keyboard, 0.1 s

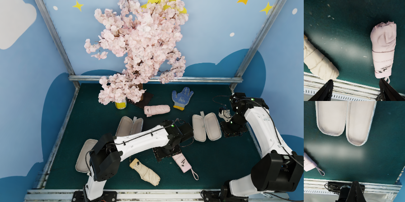R 385 718 373, 0 100 -1, 99 0 15, 0. L 90 777 296, 1 100 4, 94 -3 35, 72. Camera 891, 2 78 63, 100 -3 0

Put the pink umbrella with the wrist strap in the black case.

L> d13 f1 s1 q1 x1
